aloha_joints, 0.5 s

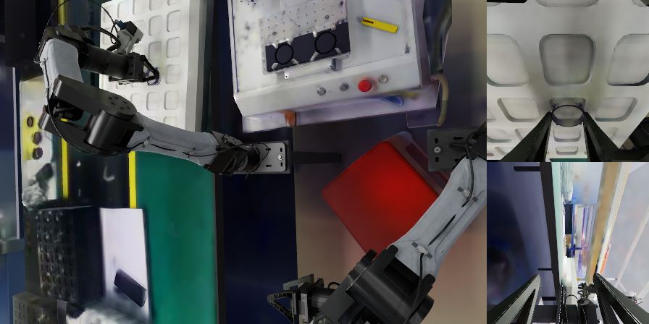R joints 142 144 62 82 51 -90, -319 165 49, -2 100 -1, -1 1 100, 76. L joints 46 106 89 -74 0 52, 233 493 130, -2 -1 -100, -10 -99 2, 46. Camera -16 -183 739, 1 54 -84, -3 -84 -54
[0.807, 1.845, 1.545, -1.299, -0.005, 0.907, 0.50, 2.480, 2.521, 1.084, 1.427, 0.891, -1.579, 0.83]

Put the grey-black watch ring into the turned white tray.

[0.807, 1.845, 1.554, -1.299, -0.004, 0.907, 0.66, 2.480, 2.521, 1.084, 1.427, 0.891, -1.579, 0.82]
